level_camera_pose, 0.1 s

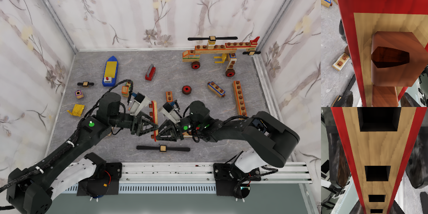R -27 700 240, -93 6 -36, -23 68 70, 31. L -41 663 273, 95 31 -1, 22 -69 -69, 57. Camera 879, -2 88 47, 100 2 0
R493675310407506464477568570031 L490666318595531499522431431057

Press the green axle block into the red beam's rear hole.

R493675310407506464477568570000 L490666318595531499522431431058
